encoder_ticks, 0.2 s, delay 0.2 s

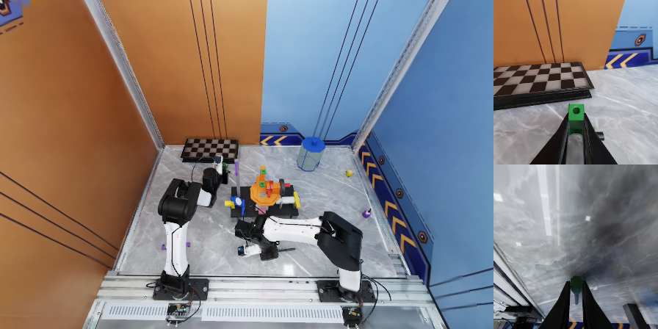R joints 67 112 73 -62 6 -31, 137 -34 21, 3 -22 -98, 99 15 0, 16. L joints -13 125 57 53 1 -1, 539 188 69, 94 -22 -25, -22 -98 2, 18. Camera -131 52 897, 64 1 -77, 1 -100 -1
2806,3319,2883,1340,2113,1693,16,1906,3467,2691,2652,2059,2036,18

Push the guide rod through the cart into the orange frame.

2788,3277,3001,1237,2088,1678,0,1906,3467,2691,2652,2059,2036,0
